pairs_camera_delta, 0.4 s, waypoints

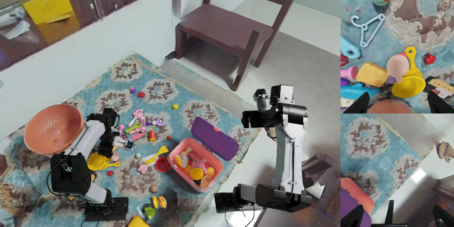R 357 29 774, 0 11 99, 100 -4 0, 95. L -296 181 924, -8 62 78, -13 77 -63, 81. Camera 979, -1 -54 -84

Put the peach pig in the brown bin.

L: position x=+0 y=+5 z=+33 rotation rx=+4.0 ry=+0.3 rz=+0.5 grip=-1
